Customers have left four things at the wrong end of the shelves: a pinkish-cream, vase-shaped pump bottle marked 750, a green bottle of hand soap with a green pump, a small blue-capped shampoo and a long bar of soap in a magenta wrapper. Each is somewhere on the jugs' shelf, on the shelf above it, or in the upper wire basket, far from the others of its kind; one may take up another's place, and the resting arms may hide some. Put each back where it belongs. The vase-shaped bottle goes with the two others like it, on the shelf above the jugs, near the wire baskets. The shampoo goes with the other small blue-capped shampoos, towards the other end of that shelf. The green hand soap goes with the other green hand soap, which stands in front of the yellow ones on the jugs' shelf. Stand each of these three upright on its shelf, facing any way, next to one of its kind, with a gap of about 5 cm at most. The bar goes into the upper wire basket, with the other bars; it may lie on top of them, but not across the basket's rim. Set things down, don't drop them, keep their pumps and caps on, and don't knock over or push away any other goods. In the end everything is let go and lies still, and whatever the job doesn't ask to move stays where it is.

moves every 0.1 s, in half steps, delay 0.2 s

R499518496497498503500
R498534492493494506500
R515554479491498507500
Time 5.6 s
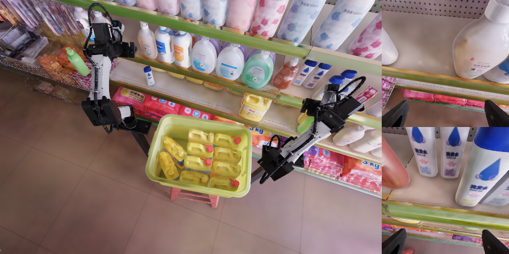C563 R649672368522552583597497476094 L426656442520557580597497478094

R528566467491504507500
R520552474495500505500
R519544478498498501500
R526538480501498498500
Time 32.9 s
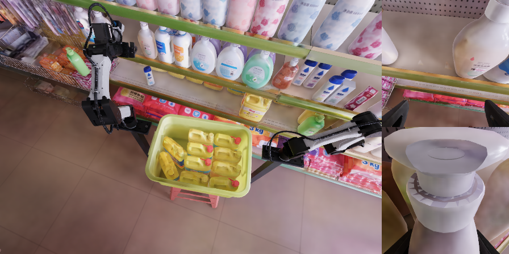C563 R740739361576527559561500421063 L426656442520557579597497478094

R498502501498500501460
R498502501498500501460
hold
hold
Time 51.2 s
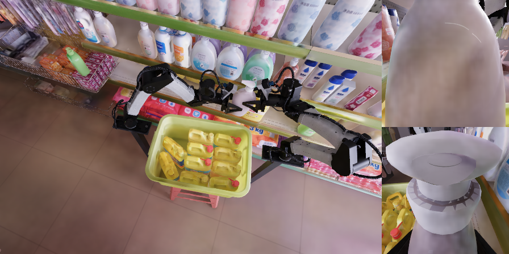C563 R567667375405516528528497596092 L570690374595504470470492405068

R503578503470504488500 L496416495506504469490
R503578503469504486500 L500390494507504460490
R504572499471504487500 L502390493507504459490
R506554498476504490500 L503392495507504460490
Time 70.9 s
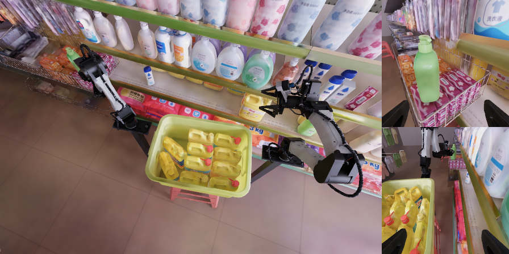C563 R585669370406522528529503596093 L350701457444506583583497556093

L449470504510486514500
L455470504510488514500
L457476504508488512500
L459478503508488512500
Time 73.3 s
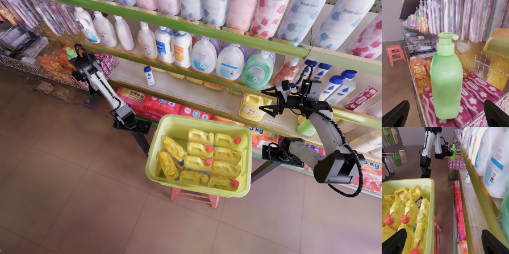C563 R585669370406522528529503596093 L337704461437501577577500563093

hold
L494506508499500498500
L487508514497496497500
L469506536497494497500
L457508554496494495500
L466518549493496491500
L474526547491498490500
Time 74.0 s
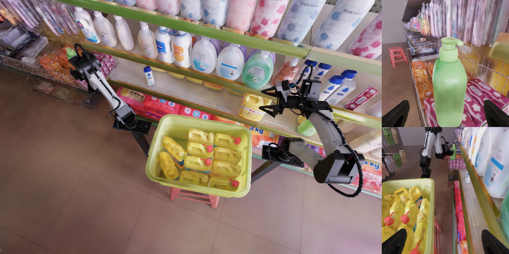C563 R585669370406522528529503596093 L331701464434497575575501566093

L481530549491502490500
L482528553491504492500
L485526548491504492500
L493526540491504492500
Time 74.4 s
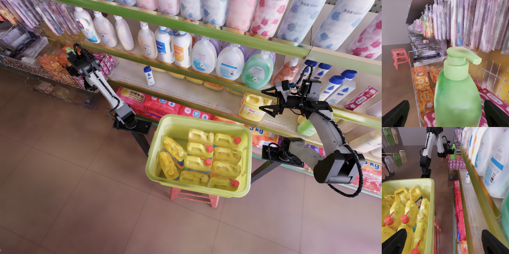C563 R585669370406522528529503596093 L324700471433497574574501567093

L498526536491504492500
L501524533493504491500
L502524530494504493500
L508522527494504493500
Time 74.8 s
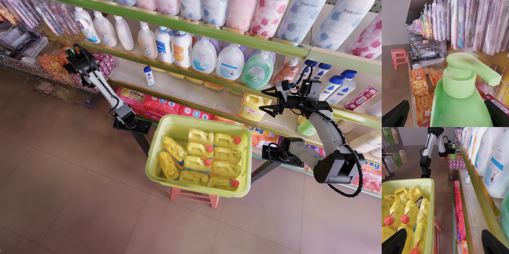C563 R585669370406522528529503596093 L321700474433497574574501567093

L510522522494504493500
L513522517493504491460
L513520515494504493460
L509524510493502491460
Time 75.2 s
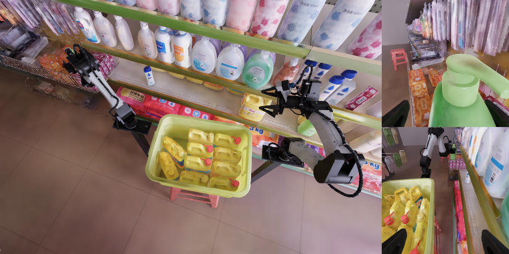C563 R585669370406522528529503596093 L320700476433497574574501567074

L506524507493502491460
L506524507493502491460
L506524507493502491460
L506508507498502494490
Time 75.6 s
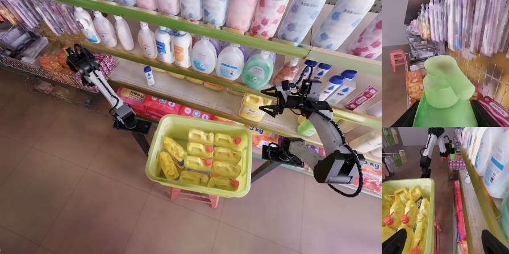C563 R585669370406522528529503596093 L321700477434497575575501566061

L504494505502502499490
L501478504505502503490
L501464504508502506490
L501462504508502506490
L502462506510502506490
L504464505508502506490
L503466503508502506490
L501466504508502506490
L501466504508502506490
L503466503508502506490
L503466503508502506490
L503468503508502506490
L501468504508502506490
L501468504508502506490
L501468504508502506490
L501468502508500506490
L501470502508500506490
L501470502507500504490
L501470502507500504490
L501470502507500504490
L502472501507500504490
L502472501508500506490
L502472501507500504490
L502472501507500504490
L502474501507500504490
L502474501506500507490
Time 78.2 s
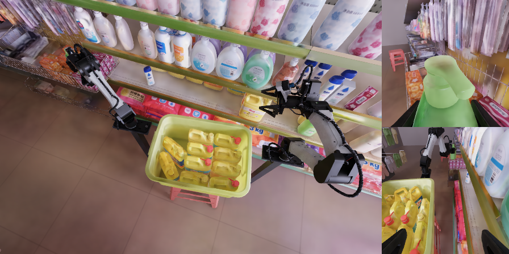C563 R585669370406522528529503596093 L321700477434497575575501566061

L502474501506500507490
L502474501506500507490
L502476499506500507490
L502476499506500507490
L499476498504500507490
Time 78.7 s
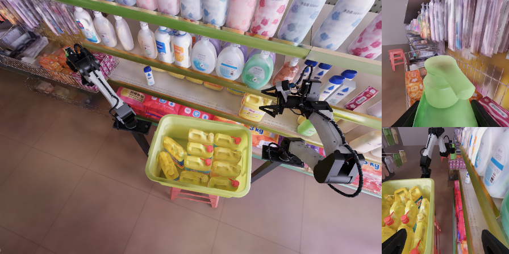C563 R585669370406522528529503596093 L321700478434497575575500566061

L499476496504500507490
L497476497504500507490
L497476497504500507490
R496510514499504498500 L500484494499500502490
R491520526499508496500 L504492491495500497490
R477522538501510498500 L510482483493502496490
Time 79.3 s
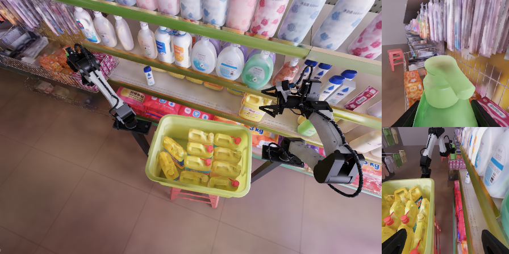C563 R585669370407522528529503596093 L321699478434497575575500566061

R466524541504510499500 L516482477490502494490
R448522544504510501500 L531490464483504492490
R435520548507510502500 L546500458476506488490
R436516545507512504500 L546518458471506487490
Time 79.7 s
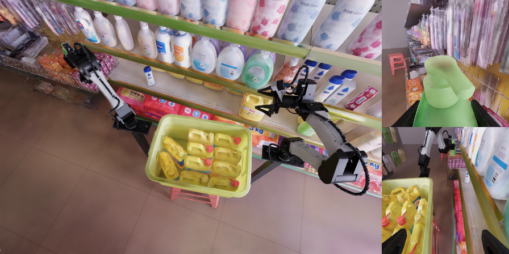C563 R579672373407523528529502596093 L323688476434492575575500566061

R438512547509516508500 L559528465467510486490
R438510547511520509500 L570538470465514485490
R435506541512518511500 L579548471462518484490
R430502541512518513500 L587552475460522482490
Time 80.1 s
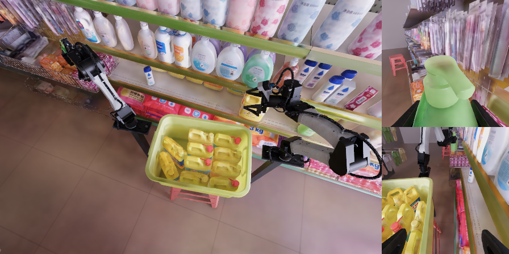C563 R567678376406523526528504596093 L331679470436497576576503565061

R430498539512518513500 L595554481458526483490
R431496536512516513500 L599558484458528483490
R443494533510514512500 L601562484458530483490
R450490531509510510500 L601570484458532483490
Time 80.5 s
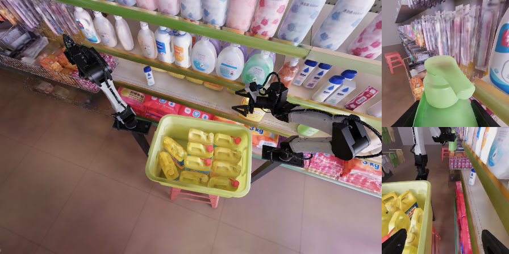C563 R554682378406521527528504596093 L343673465442505581581508558061

R454482528509508508500 L601576482455532482490
R465474524511506509500 L603580481455536482490
R476472519511506509500 L605582481455538480490
R488474518509506508500 L577588486461530480490
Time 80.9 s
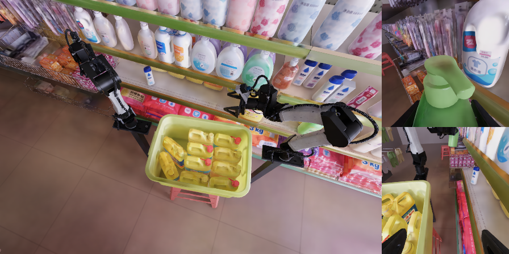C563 R547686380406522527529505596093 L356668462453513587588512546061

R490476515509506508500 L574576489464534483490
R492476515508506506500 L575566493467536485490
R491476513506506507500 L567560494468534484490
R493476512506506507500 L578550490471540485490
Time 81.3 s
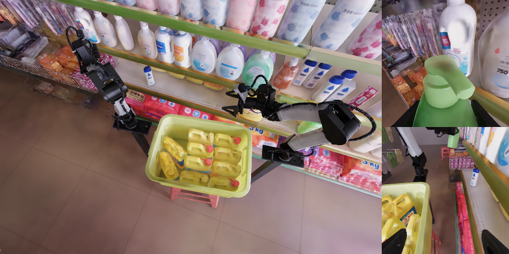C563 R547686380406522528529504596093 L367667459465521591593514533061

R493478512506504507500 L590544487471546485490
R495480512506504507500 L573542492473538487490
R496486507505504505500 L578536488475542484490
R499492504 L585532486475548484490
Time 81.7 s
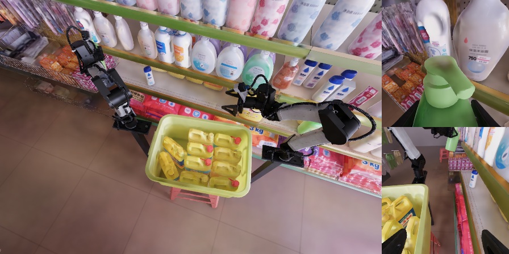C563 R546684381406519529530503595093 L377667456479527594597513518061

R499496502 L598530478474554480490
L606530472473560479490
L609532467473562477490
L612536464471564473490
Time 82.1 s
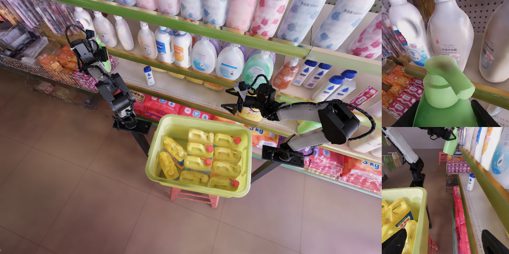C563 R546682382407517531532502595093 L387664453497531595599513499061

L616540461473564470490
L617540457474564466490
L618540454473564464490
L617538452472564460490
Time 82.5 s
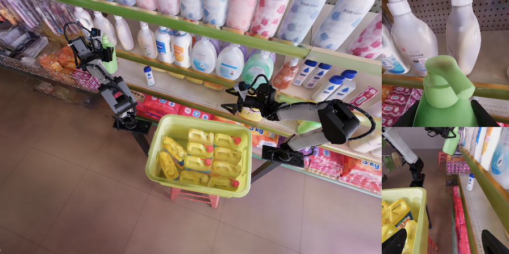C563 R546682382407518531532502595093 L399662449519535592596511475061

L617536452473564458490
L619536452472564452490
L621534449471564450490
L620530447470562446490
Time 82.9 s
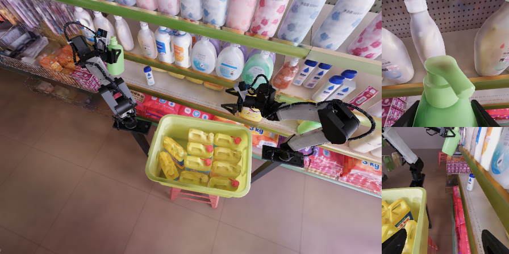C563 R546682382407518531532502595093 L411661445540537584588509454061

L617528444470560444490
L617522442470558444490
L616522440467558443490
L615520438465556443490
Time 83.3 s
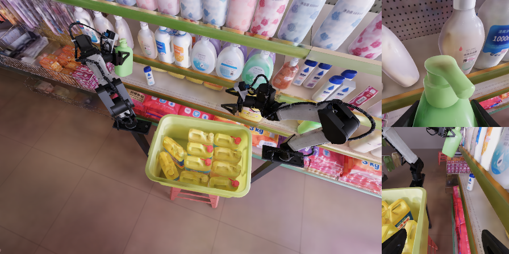C563 R546682382407518531532502595093 L424661441559536572576506435061

L616520432461554444490
L614522426459552445490
L588522436458540447490
L584522437457540450490
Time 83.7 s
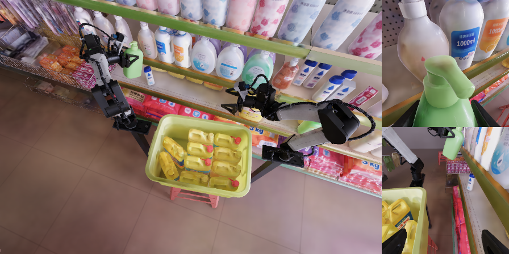C563 R546682382407518531532502595093 L438661436575534557559504420061

L586526436456542454490
L601534432454550457490
L605536429453552457490
L603538429450550464490
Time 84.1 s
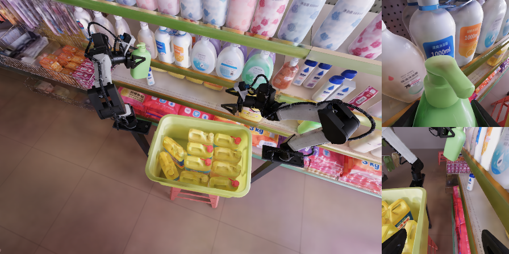C563 R546682382407518531532502595093 L449661432584532544545505411061

L599542432450548471490
L590544437452544476490
L587550440451540481490
L584558443451538487490
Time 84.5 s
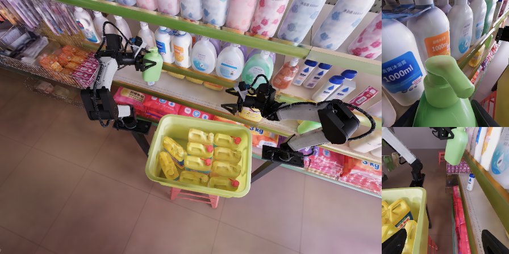C563 R546682382407518531532502595093 L464661425593528525524504403061

L581562448452536493490
L581566450455534496490
L581572456456530500490
L580582461457528504490
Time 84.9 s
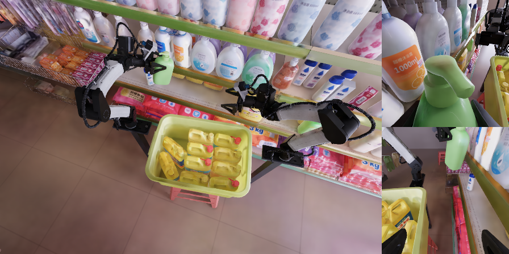C563 R546682382407518531532502595093 L478661418597523508507505400061

L581584463459526508490
L581584464463522508490
L579582465467520509490
L579582465469518509490
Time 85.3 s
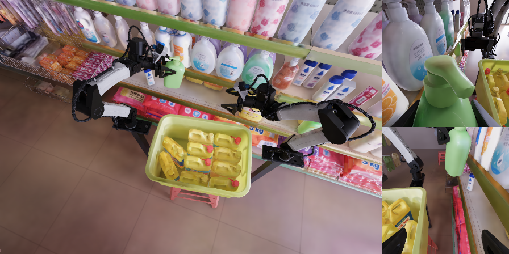C563 R546682382407518531532502595093 L491663411598519494493505400061

L579582465471516508490
L578584467474514510490
L578582466476512509490
L578580467479510508490
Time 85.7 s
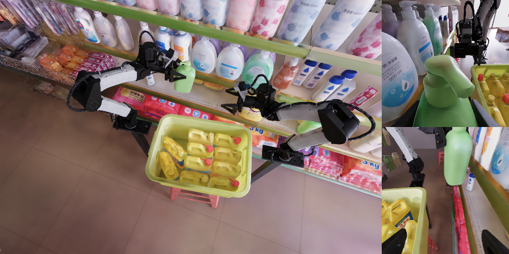C563 R546682382407518531532502595093 L504664404598513483482506402061

L576580468482510509490
L576574468483508507490
L573568473485506506490
L569560478487504506490
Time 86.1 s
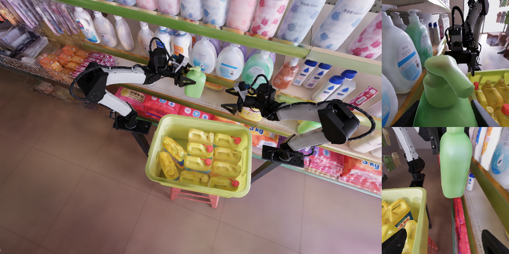C563 R546682382407518531532502595093 L516665396597507475474507404061

L561554487490502507490
L546552500488500510490
L542550501489500512490
L540550501491500511490
